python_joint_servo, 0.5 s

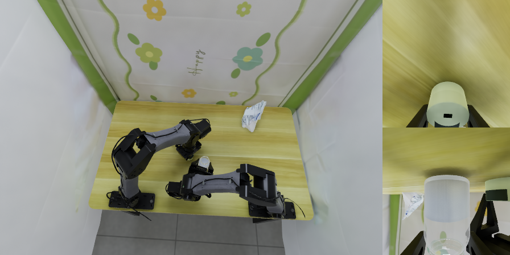R joints 85 117 76 -65 60 -70, 169 -3 74, 84 -22 -50, 26 97 1, 50. L joints -47 106 72 -56 1 -93, 227 70 32, 0 1 -100, 72 -69 -1, 44. Camera -121 42 946, 47 2 -88, 6 -100 0
right.servo_j([1.483, 2.041, 1.334, -1.134, 1.039, -1.228])
right.gripper.move(0.050)
left.servo_j([-0.828, 1.857, 1.262, -0.974, 0.010, -1.630])
left.gripper.move(0.044)

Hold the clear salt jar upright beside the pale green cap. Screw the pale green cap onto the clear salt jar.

right.servo_j([1.483, 2.041, 1.334, -1.135, 1.039, -1.228])
right.gripper.move(0.034)
left.servo_j([-0.859, 1.814, 1.530, -1.285, 0.013, -1.697])
left.gripper.move(0.034)
